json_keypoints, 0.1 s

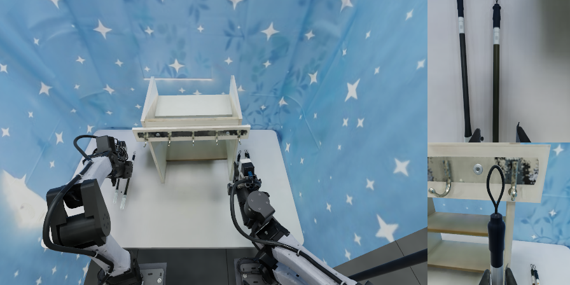R 284 -131 256, 99 11 5, 11 -99 1, 10. L 386 319 83, 43 6 -90, 2 -100 -6, 28. Camera -120 -27 849, 65 -4 -76, -5 -100 1
{"right": {"points": [164.4, -144.8, 249.3, 281.8, -116.1, 255.5, 285.2, -146.4, 255.7]}, "left": {"points": [334.6, 311.5, 191.4, 386.1, 294.9, 81.7, 385.2, 342.7, 84.5]}}

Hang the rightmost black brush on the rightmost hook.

{"right": {"points": [167.2, -146.3, 248.2, 285.1, -122.5, 254.3, 287.4, -142.4, 254.4]}, "left": {"points": [339.4, 313.3, 186.7, 388.3, 295.6, 75.9, 387.5, 343.7, 78.3]}}
